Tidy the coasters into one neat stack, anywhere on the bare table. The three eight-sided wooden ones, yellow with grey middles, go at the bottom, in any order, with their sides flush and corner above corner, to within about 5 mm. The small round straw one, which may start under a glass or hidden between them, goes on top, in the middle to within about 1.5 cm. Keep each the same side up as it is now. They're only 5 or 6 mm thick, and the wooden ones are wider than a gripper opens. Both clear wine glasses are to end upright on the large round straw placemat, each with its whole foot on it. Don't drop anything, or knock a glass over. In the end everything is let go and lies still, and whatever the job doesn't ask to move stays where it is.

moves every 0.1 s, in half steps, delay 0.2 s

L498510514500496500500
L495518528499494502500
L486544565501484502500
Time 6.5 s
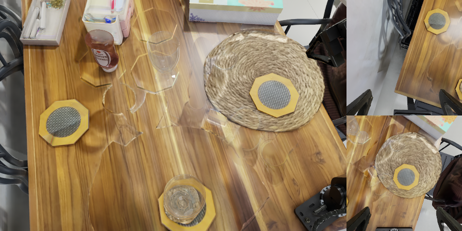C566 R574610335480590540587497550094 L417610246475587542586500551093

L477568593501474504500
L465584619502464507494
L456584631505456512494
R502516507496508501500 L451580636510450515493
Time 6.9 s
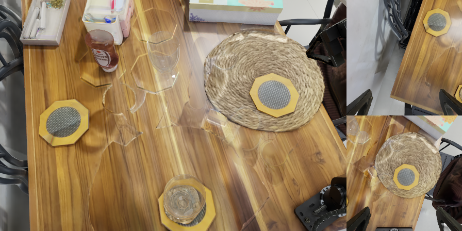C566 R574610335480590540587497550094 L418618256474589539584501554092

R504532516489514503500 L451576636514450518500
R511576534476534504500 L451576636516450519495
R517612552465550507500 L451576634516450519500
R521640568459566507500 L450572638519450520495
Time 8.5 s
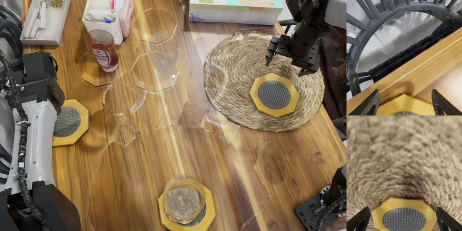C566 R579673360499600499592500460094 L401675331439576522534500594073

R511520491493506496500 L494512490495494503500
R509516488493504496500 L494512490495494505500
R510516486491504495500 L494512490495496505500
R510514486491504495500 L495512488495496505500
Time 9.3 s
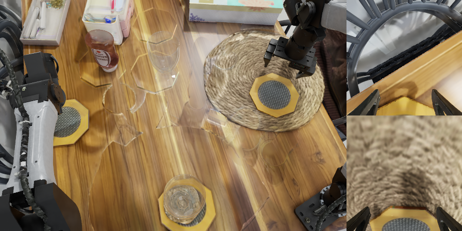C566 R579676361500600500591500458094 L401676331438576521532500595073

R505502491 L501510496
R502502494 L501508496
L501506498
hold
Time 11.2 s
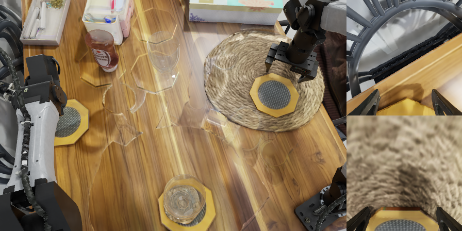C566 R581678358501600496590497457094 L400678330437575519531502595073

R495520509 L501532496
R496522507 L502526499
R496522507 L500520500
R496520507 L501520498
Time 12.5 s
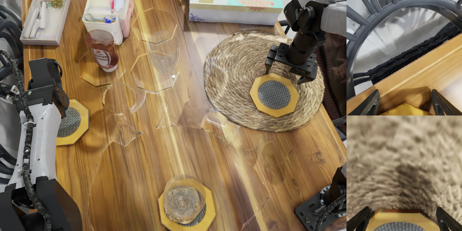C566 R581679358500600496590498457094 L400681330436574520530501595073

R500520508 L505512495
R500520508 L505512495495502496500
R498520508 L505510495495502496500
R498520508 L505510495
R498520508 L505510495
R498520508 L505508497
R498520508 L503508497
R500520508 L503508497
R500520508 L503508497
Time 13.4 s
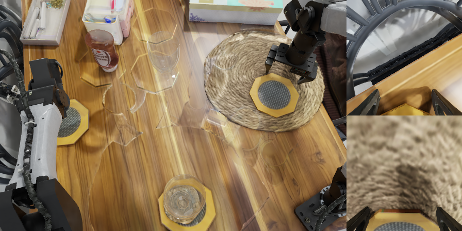C566 R581679358500600496590498457094 L400681330436574520530501595072

R498520508 L503508497
R498520508 L503508497
R498520508 L503508497
R500520508 L503506497
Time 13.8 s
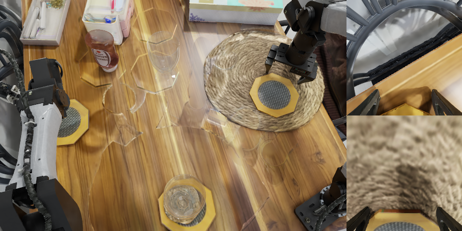C566 R581679358500600496590498457094 L400681330436574520530501595072

R500520508 L502506499
R498520508 L502506499
R498520508 L502506499
R498520508 L501506496
R498520508 L501506498
R500508508 L502502499
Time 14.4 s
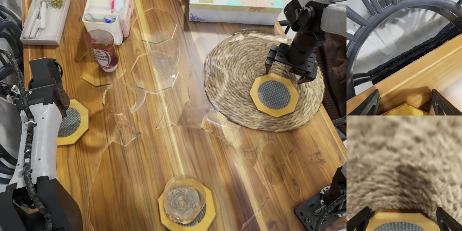C566 R581679358500600496590498457094 L400681330436574520530501595072

R498496508 L502496499
R496496505 L505496497
R494498507 L507496496
R489498503 L514496494
R485498500 L521496493
R483498495 L525496490
R478498490 L532496490
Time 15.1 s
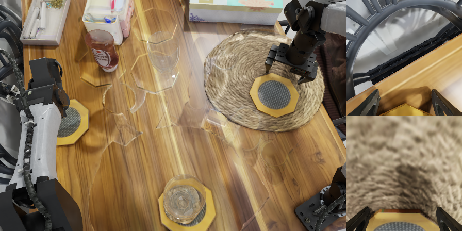C566 R581679358500600496590498457094 L400681330436574520530501595072

R476498483 L545498487497500495500
R475498479 L556498486496500491500
R474498472 L564498484495500488500
R474498468 L571498482495500486500
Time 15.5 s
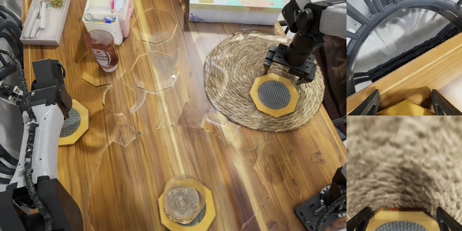C566 R579679357501600498590498457094 L401681330435573520529501596072

R473498464 L574498481494500484500
R473498462 L576498481494500484500
R478498465 L567498483494500486500
R481498470 L559498483495502486500
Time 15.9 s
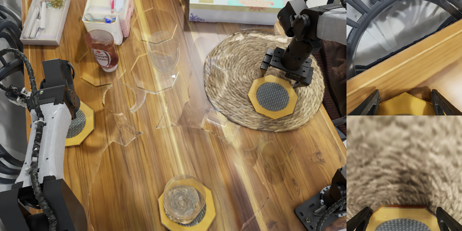C566 R576679354501600499590499457094 L408681329437576518529501596072

R486498475 L549498487495502488500
R489496480 L541498488496502491500
R490498483 L534498491496502491500
R490498483 L531496492496502491500
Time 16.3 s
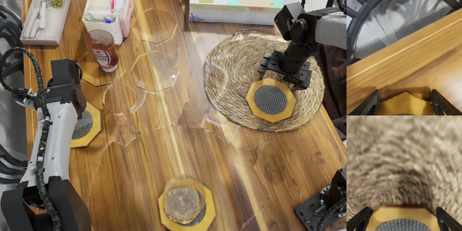C566 R575679352501600499590499457094 L412681328439577517528500596072

R490496483 L531498492496502491500
R490498483 L531496492496502493500
R492498483 L529496493496504493500
R495498488 L529496493498504493500
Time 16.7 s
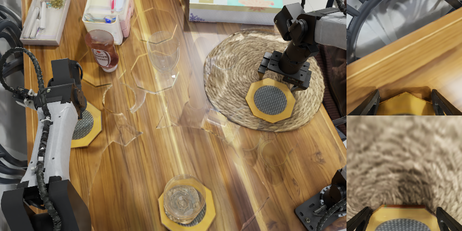C566 R575679352501600499590499457094 L413681327439578517527500596072

R498498491 L526496495498504493500
R498498491 L526498495498504493500
R500498492 L524498496498504493500
R500498494 L522498496497504495500
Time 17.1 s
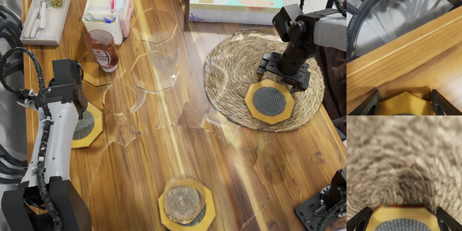C566 R574679351501600499590498457094 L413681327440578517527500596072

R501498496 L522498496497504495500
L522496496497504495500
L522496496497504495500
L522498496497504495500
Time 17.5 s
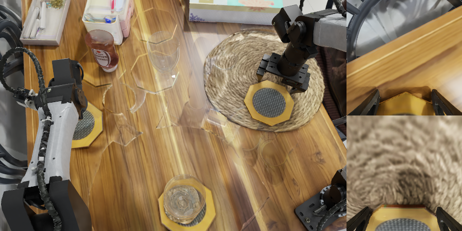C566 R574679350501600498590498457094 L413681327440578517527500596072

L522498496497504495500
L522498496497504495500
L522498496497504495500
L522496496497504495500
L522498496497504495500
L522498496497504495500
R501498498 L529496493498502493500
R498498493 L533496492496502493500
R489498480 L551496489497502489500
R481498470 L564496486495502486500
R474498460502498499500 L575496483494502484500
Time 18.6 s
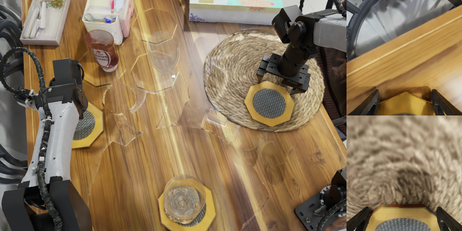C566 R573679349501600497590498457094 L414681327440579516527500596072

R470498459 L581496483494502484500
R467500460 L582496481495500482500
R466500464506502502500 L581496478495500482500
R466500466508504502500 L581496478495500482500
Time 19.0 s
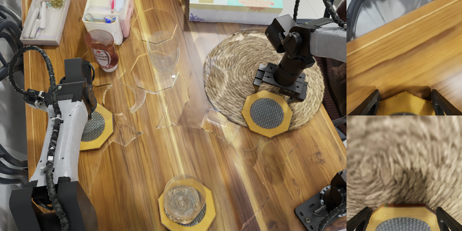C566 R570678340502600495591496460094 L422681326444582515526500596072

R463500467508504502500 L579498478495500482500
R461500469507504504500 L579498478495500482500
R460500471507504504500 L579498478495500482500
R460500471509504505500 L581498478495500482500
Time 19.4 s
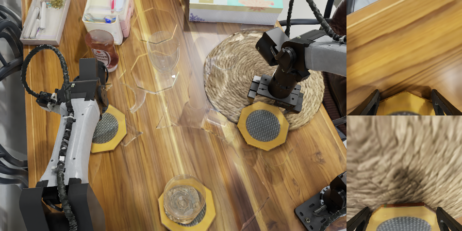C566 R565678331503600494592495461094 L432681324449585513525500597072

R459500468509506505500 L581498478496500484500
R459500468509506506500 L583498477495500486500
R457500469509506506500 L581496478497500489500
R459500474509506506500 L574498481497500489500
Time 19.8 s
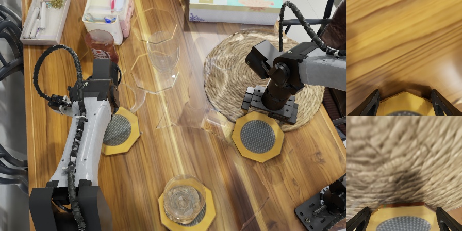C566 R561678323504600494592494462094 L441681322454588511524500597072

R460500479507506506500 L567498481498500491500
R470500490506506508500 L554498484498500493500
R476500498506506508500 L543496487498502493500
R481500503506506508500 L532496490498502493500
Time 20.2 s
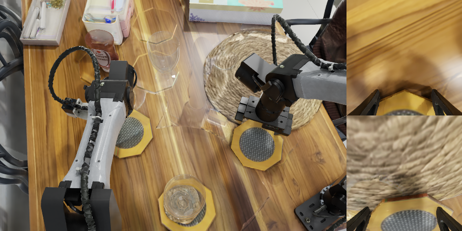C566 R556678317505600495593493463094 L450681320456589510523500597072

R481500507506504508500 L525496492499502496500
R482500512506504508500 L522496494499504496500
R484498514508504508500 L522496494499504496500
R484498514508504508500 L521496493499504496500
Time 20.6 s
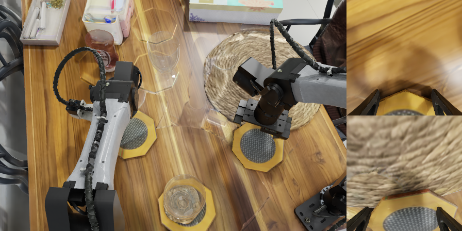C566 R555678315505600495592493462094 L452681319457590510522500597072

R484500514506504508500 L520496495499504496500
R484500514506502508500 L520496495
R484500514506500508500 L518496495
R486500513507500506500 L520496495
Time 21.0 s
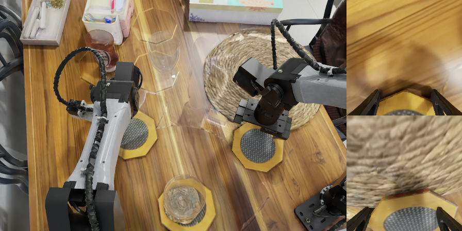C566 R555678315505600495592494461094 L452681319457590510522500597072

R487500511505500505500 L518496495
R489500509 L518498495
R492500508 L520496495
R492500506 L518496495
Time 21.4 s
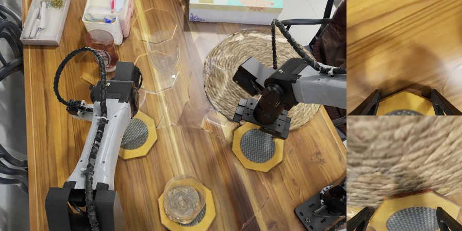C566 R555678315504600496592495460094 L452681319457590510522500597072

R492500506 L518496495
R494500507 L518496495
R494500507 L518496495
R494500507 L518498495
R494500507 L518496495
R494500507 L518496495
R494500507 L518496495
R495500505 L518496496
R494500507 L518496496
R494500507 L518496496
R496496507 L524496494
R495492509 L531496492
R502486515501494502500 L549496488497502495500
R509482519502490501500 L564496486498502493500
R526484519499478498500 L577496484498502493500
R543488516496470493500 L581498485500502494500
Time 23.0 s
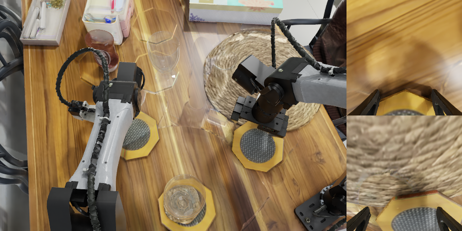C566 R552678318500600499592500461094 L455681318458590509522500598072

R551498510492468490500 L581498485500500494500
R547504502491470489500 L578498486500500492500
R538508492491478489500 L574498487502500492500
R530514481491484489500 L567498489502498494500
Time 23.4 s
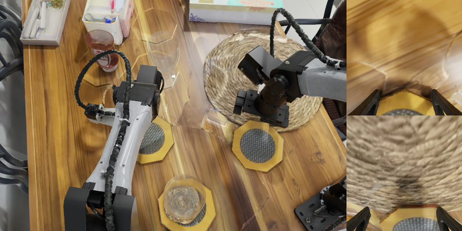C566 R554677323497600502596503471094 L465681315459591508522501598072

R527514468489490489500 L564498493502498494500
R530514458487494486500 L564498493504498495500
R531510455485498486500 L561498496504498495500
R527506454487498486500 L559498497505498495500
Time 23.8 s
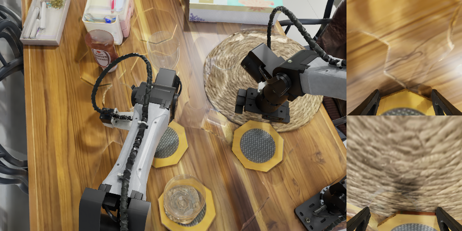C566 R555678325496600504597505478094 L475681313461592506521502598072

R525502453487500488500 L556498501505498495500
R527502447487500488500 L551500504507498498500
R527502447487502488500 L540500507507500498500
R527502445487502488500 L531500508507500498500
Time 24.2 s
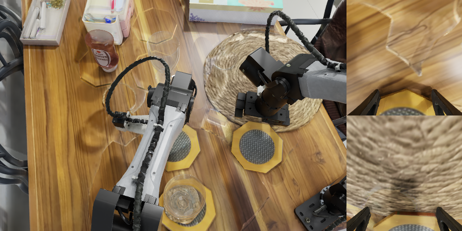C566 R555678323497600504598504480094 L483681310463593505520503598072

R528502450487504488500 L522500512507500498500
R529502454487504488500 L517498515507502498500
R530502458487504488500 L508498517507502498500
R531502463487504488500 L502498517509502498500
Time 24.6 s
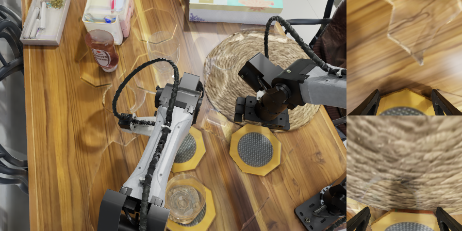C566 R554678320496600504598504481094 L485681309463593504519503598072

R532502465487504486500 L486496519509502498500
R532502465487504486500 L473494522509502498500
R532502465487502486500 L469472523507502498500
R532502467487502486500 L465448523506502500500
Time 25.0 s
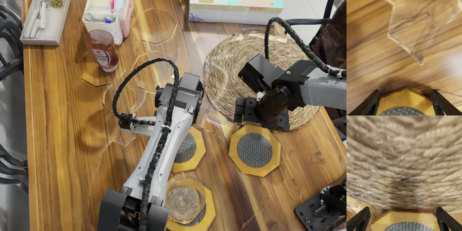C566 R554678319496600504598504480094 L485681309463593505519503598072

R529502471489502489500 L463422523508502500500
R522500479490500491500 L464396527511502505500
R516498488493500494500 L469390531517502507500
R507498496 L471396531518500509500
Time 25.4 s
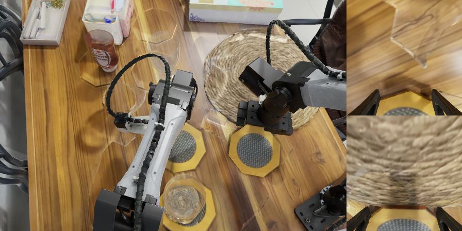C566 R556679316500600500598500479094 L484679308467594500520507598072

R504498501 L468426520516500511500
R501498504 L467448514513498512500
R498498506 L464458505509498513500
R496498507 L467450516514498510500
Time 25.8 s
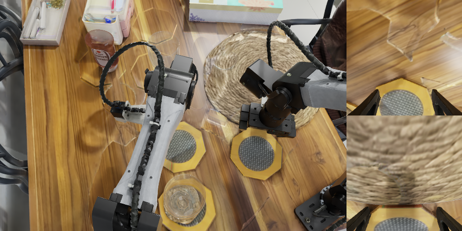C566 R558679314502600497598497479094 L485671311469595503521504598072

R495498505 L469446523518498509500
R496498505 L468446525518498509500
R496498505 L471450521518498511500
R496498505 L476452520516500511500
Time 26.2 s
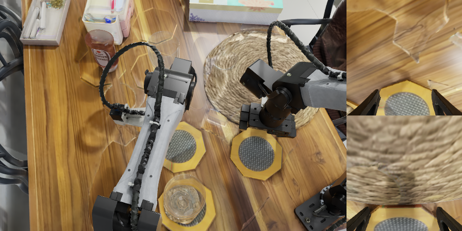C566 R558679314502600497598497479094 L483671310468595500521507598072

R495498505 L484462512512502509500
R496498505 L492466508509502505500
R497498503 L495478503505500504500
L498490499
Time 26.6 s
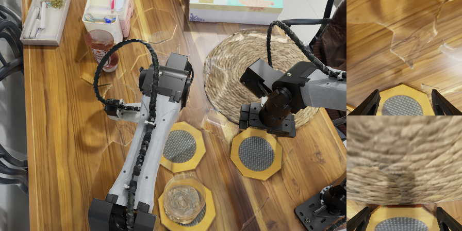C566 R558678314502600497598497479094 L481667312465593505520502598072

hold
L501504496
L503504497
L503504497
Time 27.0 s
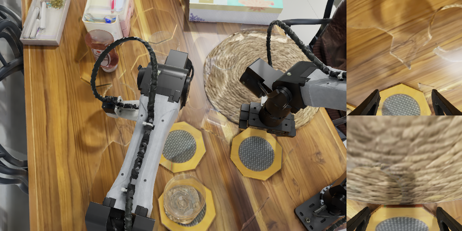C566 R558678315502600497598498479094 L480665313464593508521500598072

L503504497
L501504496
L501504496
L501504496
L503504497
L501504496
R500504500 L501504496
R500506500 L501504496
R501508498
R501512496
R502512492
R506512487499504498500
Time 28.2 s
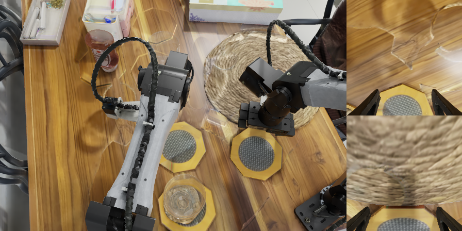C566 R557678315501600499598499479094 L480665312463593507520501598072

R507512475497508497500
R506512464497512497500
R502508453497518497500
R502508449497522497500
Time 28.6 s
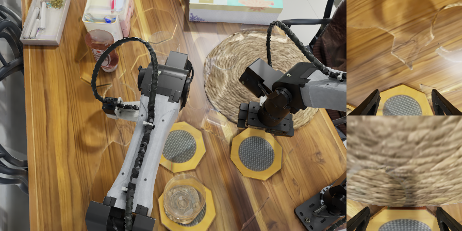C566 R557679315500600499598499478094 L480666312463593507520501598072

R503508445497528497500
R505510443497530495500
R505510445497532495500
R505510445497534495500
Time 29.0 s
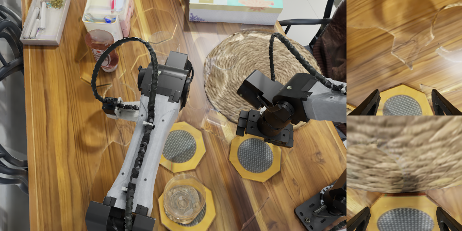C566 R555678308500600500596500472094 L480665312463593507520501598072

R504510447495536495500
R506510448495536495500
R505510450495536495500
R508512448496536493500
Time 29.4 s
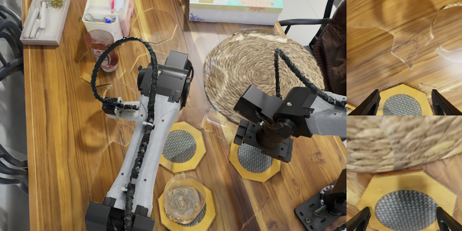C566 R553678301499600500592501461094 L480665312464593507520501598072

R510512457496530493500
R513512466496526493500
R518512478496520493500
R519510482496514493500
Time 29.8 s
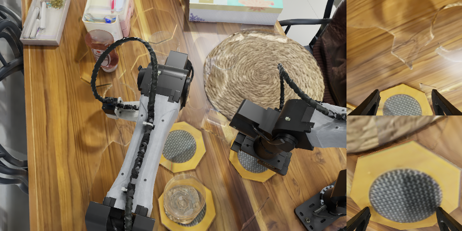C566 R551678295499600499586501450094 L480665312464593507520501598072

R521510485496508493500
R520510487496506493500
R520510487496504493500
R521512485496504493500
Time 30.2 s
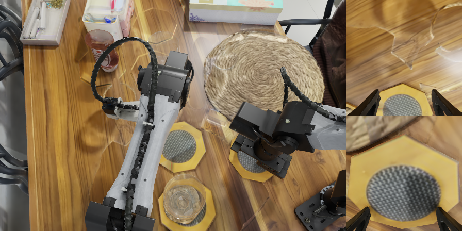C566 R550678294498600499584501445094 L480665312464593507520501598072

R516510488496502493500
R515508490498502493500
R513508491498502493500
R513508491498500493500
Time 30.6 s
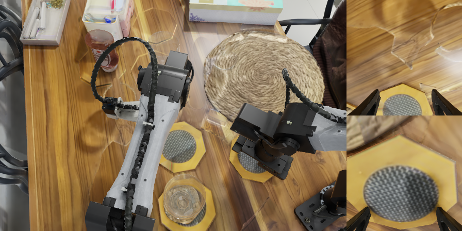C566 R551679294499600499583501444094 L480665312464593507520501598072

R512508493495500495500
R512508493495500495500
R510508492495500495500
R510508492497500495500
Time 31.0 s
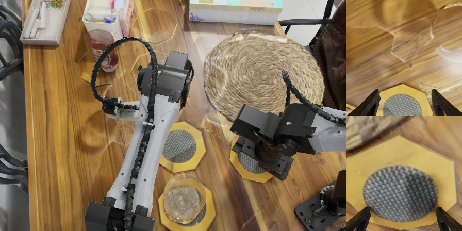C566 R551679293500600500582500443094 L480665312464593507520501598072

R510508492
R510508492
R510508494
R510508494
R510508494497500495500
R510508494
R510508494
R510500492
R510492494
R511480505497494495500
R507466519498488499500
R510466555498474499500
R505470586501462504500
R502478608502450507500
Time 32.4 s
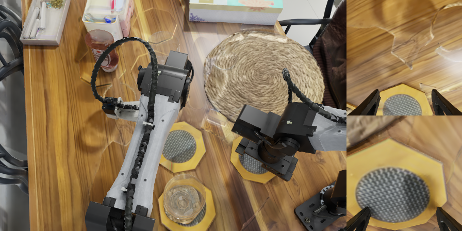C566 R555678293504600497583495445094 L480665312464593507520501598072

R501486612502438507500
R496496590502444507500
R490504568504454507500
R484510543506466508500
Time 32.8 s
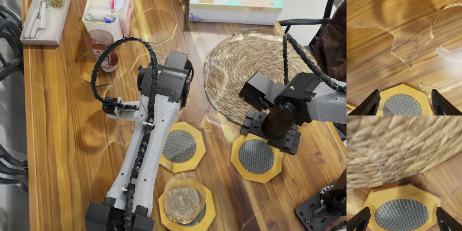C566 R559676307505600495591493458094 L480665312464593507520501598072

R478510535508478510500
R477510531509486511500
R480514528508492508500
R482516526508494508500
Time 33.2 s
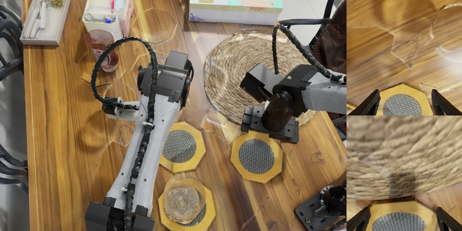C566 R559678311506600495596493472094 L480665312464593507520501598072

R483518524506496508500
R485518523507496506500
R485518523507496506500
R485518523507496506500
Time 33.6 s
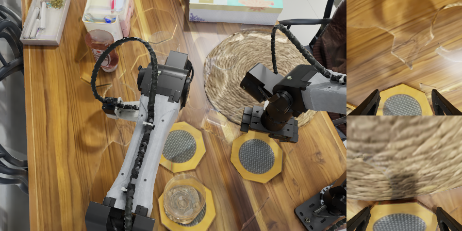C566 R559678311505600495596494473094 L480665312464593507520501598072

R485518523507496506500
R485518523507496506500
R485518523507496506500
R485518523507496506500
R485518523507496506500
R485518523507496506500
R486518521507498506500
R486518521507498506500
R486518521507498506500
R485518523505498505500
R485510523505494505500
R484500522505490505500
R481494524505488505500
R481490526507488506500
R481490524507490506500
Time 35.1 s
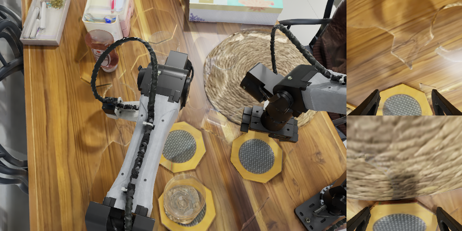C566 R559678311504600495597495474094 L480665312464593507520501598072

R483490524507492506500
R483490524507494506500
R483490524507494506500
R483490524507496506500
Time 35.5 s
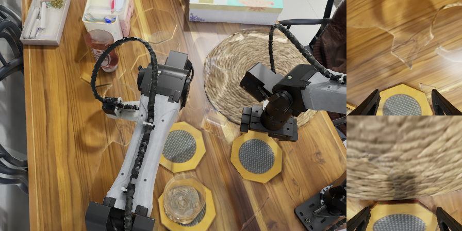C566 R559678312504600496597495477094 L480665312464593507520501598072

R485490525507496506500
R485490523507496506500
R487492517505496505500
R491496512
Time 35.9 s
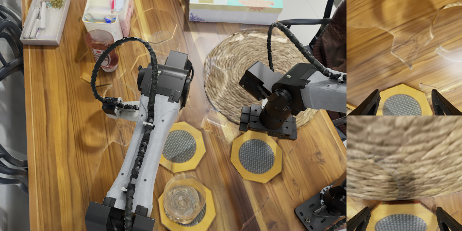C566 R558678313504600496598496478094 L480665312464593507520501598072

R496500507
R499500504
hold
hold
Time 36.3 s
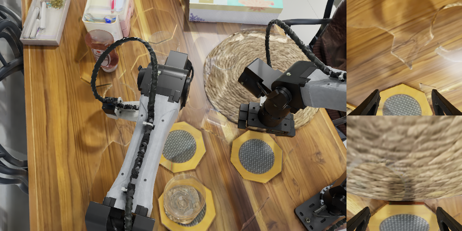C566 R557677314502600498598498480094 L480665312464593507520501598072

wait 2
R499504498
R499506496
R499512496
R500516492
R501520488
